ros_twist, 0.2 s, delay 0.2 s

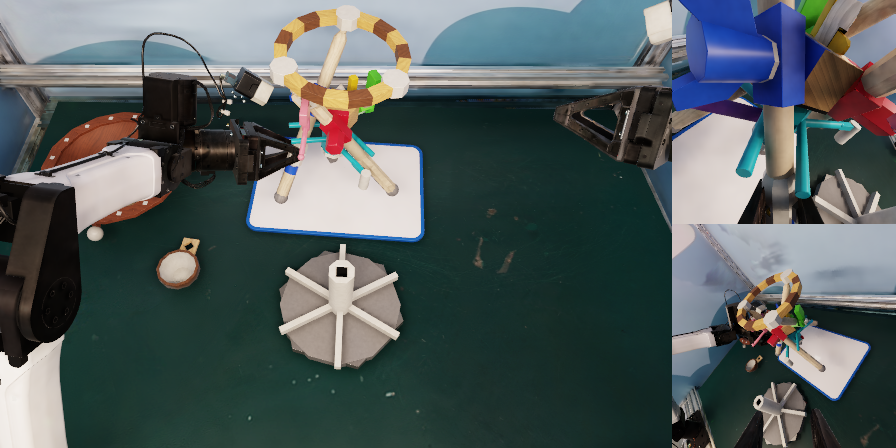R 370 -240 345, 57 74 -36, 56 -67 -49, 31. L 498 65 142, 19 -95 -24, -85 -29 44, 23. Camera 4 10 703, 54 -1 -84, -1 -100 1

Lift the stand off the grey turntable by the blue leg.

right_twist: {linear: {x: 0.000, y: 0.000, z: 0.000}, angular: {x: 0.00, y: 0.00, z: 0.00}}
right_gripper: {position: 0.032}
left_twist: {linear: {x: 0.023, y: 0.001, z: -0.039}, angular: {x: 0.02, y: -0.02, z: -0.05}}
left_gripper: {position: 0.000}
